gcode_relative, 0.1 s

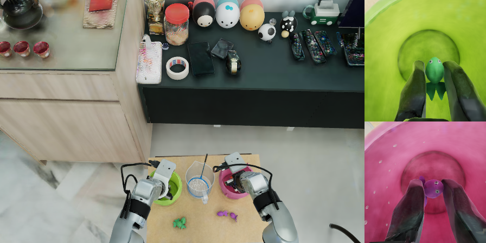R 383 -135 236, 35 17 -92, 38 -92 -3, 17. L 375 95 237, 31 -17 -93, -47 -88 1, 17. Camera 59 32 1295, 46 -1 -89, -5 -100 -2

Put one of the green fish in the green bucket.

T1 G91 G1 X0.0 Y-0.5 Z0.3 A0.0 B0.0 C0.0 S13.1
T2 G91 G1 X-0.2 Y0.2 Z0.4 A0.0 B0.0 C0.0 S12.8
